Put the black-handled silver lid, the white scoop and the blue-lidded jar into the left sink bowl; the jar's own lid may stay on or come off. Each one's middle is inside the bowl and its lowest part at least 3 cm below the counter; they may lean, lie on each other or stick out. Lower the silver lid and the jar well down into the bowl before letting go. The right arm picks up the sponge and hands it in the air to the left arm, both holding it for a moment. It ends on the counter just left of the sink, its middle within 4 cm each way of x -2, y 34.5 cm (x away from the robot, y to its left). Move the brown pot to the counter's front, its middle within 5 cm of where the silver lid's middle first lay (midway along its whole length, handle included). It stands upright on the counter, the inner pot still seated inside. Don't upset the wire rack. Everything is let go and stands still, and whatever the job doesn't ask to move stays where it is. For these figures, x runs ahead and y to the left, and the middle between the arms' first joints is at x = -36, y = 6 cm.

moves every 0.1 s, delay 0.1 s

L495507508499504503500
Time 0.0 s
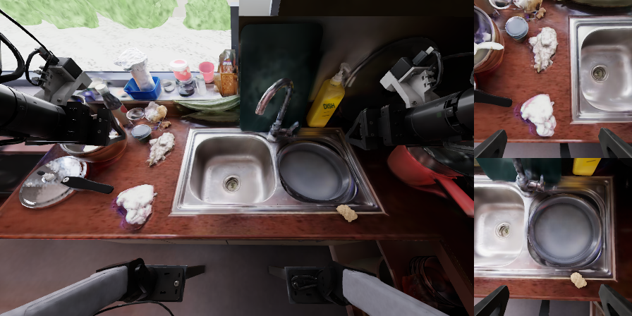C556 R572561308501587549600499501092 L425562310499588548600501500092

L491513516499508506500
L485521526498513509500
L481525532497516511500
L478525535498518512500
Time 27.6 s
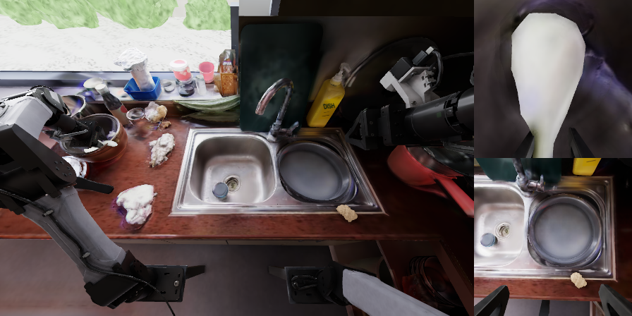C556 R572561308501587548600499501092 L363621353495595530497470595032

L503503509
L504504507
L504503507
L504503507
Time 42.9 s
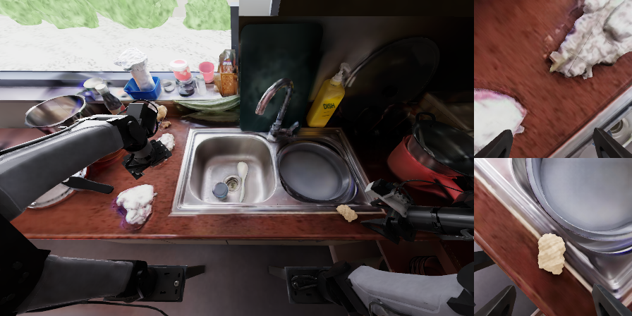C556 R600620282469589532571500570078 L422616322472594521565503576081

L454479483502488504500
L454476486503488504500
L454474487504488505500
L454475487505489505500
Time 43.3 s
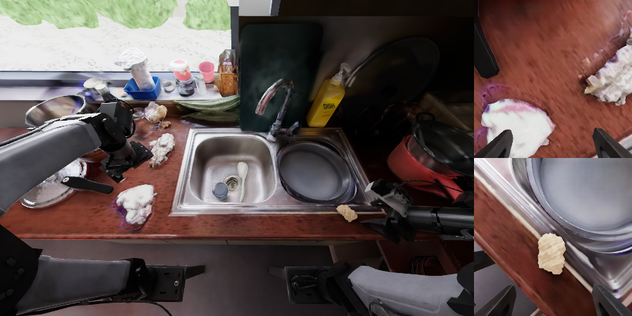C556 R600620281469589532571500570078 L409613319467593517555505583081

L455477486504489505500
L455478486504489505500
L454477488505488506500
L454480488505488506500
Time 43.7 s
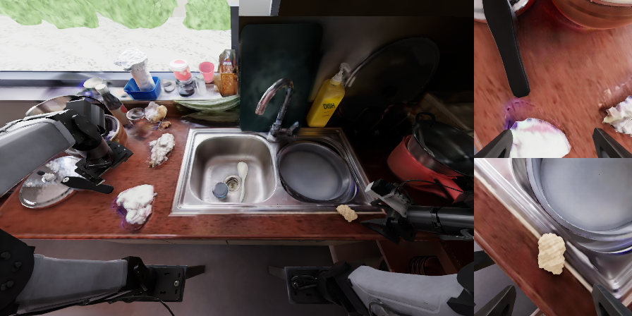C556 R600620281469590532571500570078 L394610316462592514543504590081

L453486488504489506500
L453491489504489505500
L452495492504490505500
L453503496505491505500
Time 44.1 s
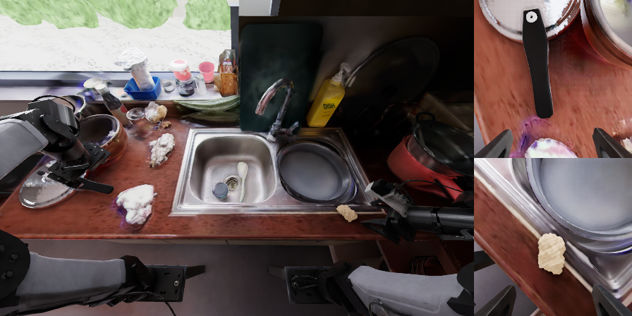C556 R600620281469590532571500570078 L381607311458590510531504595081

L457507500505493506500
L462509503505495506500
L467508504505497505500
L476503503505498505500
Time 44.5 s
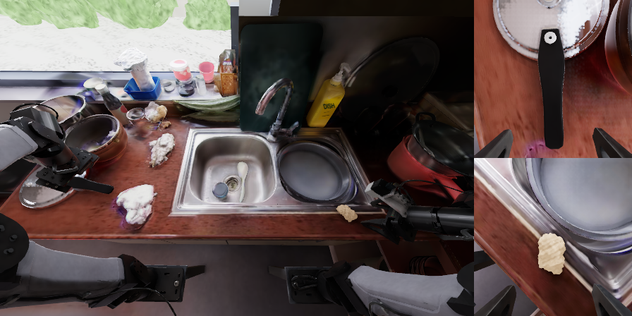C556 R600620281469590532571500570078 L368612310455589507522503597081

L481503503504499504500
L485505504504500503500
L487509502503500502500
L488510501502500502500
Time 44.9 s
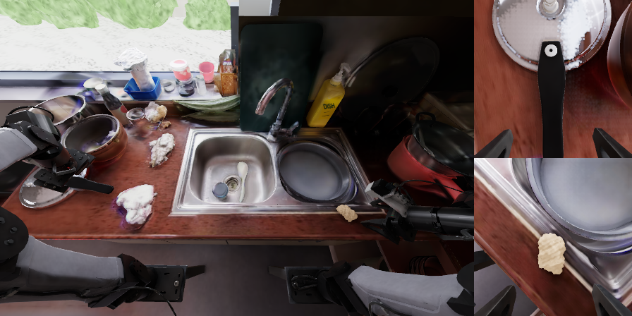C556 R600620281469590532571500570078 L364614311453588509521502598081

L490509500
L491510500
L492511498
L492512497
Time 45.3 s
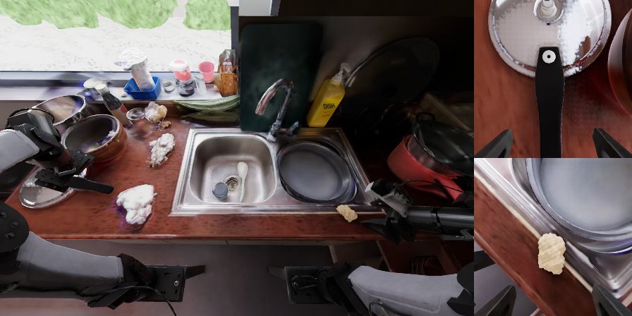C556 R600620281469590532571500570078 L362616312452587509522501598081

L494510497
L495507497
L496505497
L497504497
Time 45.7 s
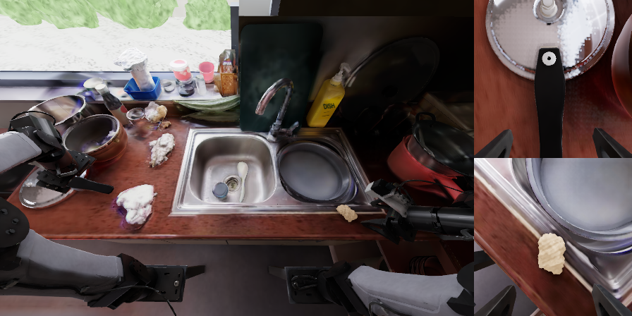C556 R600620281469590532571500570078 L361617312452587509522501598081

L497504496
L498504496
L498503497
hold
